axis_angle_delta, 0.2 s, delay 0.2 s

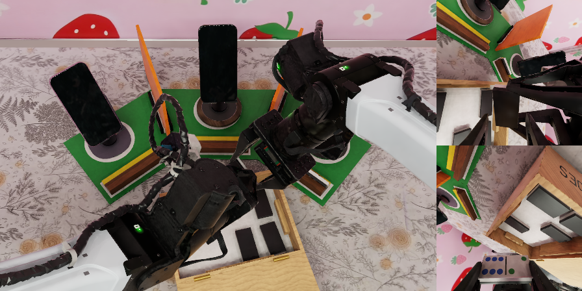R 340 -39 150, -6 57 -82, -72 -59 -36, 53. L 316 -24 149, 68 -47 -57, 17 -65 74, 42. Camera 6 7 759, 53 0 -85, 0 -100 0

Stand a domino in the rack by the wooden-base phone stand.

right position: 2.9 0.5 1.0; rotation: -0.60 -0.67 0.43 11.1; gripper: 4.2
left position: -3.1 4.5 3.7; rotation: -0.27 0.83 0.48 9.6; gripper: 4.2
